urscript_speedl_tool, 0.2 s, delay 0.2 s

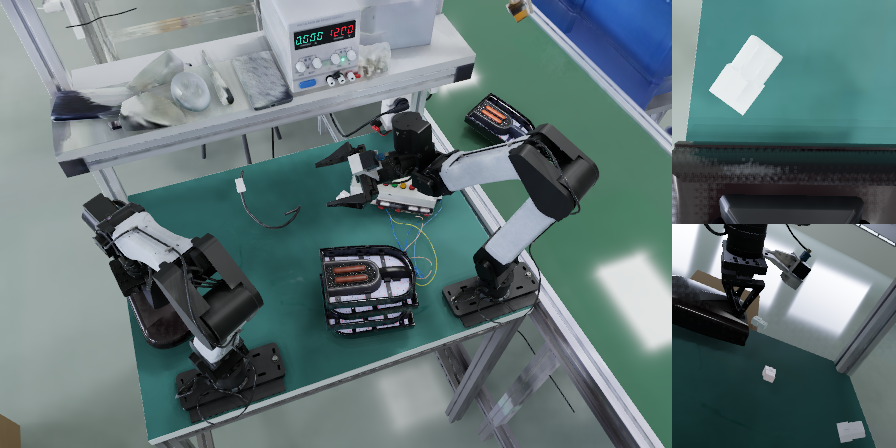R -15 825 693, -96 10 -26, -28 -44 86, 79. L -362 946 547, -12 98 19, 86 1 51, 59. Camera 1031, 0 81 59, 100 0 0

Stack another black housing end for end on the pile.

speedl(in_tool([0.067, 0.006, -0.021, -0.05, 0.18, -0.09]), a=5) # right
rq_move(41) # right
speedl(in_tool([0.022, 0.010, -0.067, -0.06, 0.03, -0.09]), a=5) # left
rq_move(203) # left
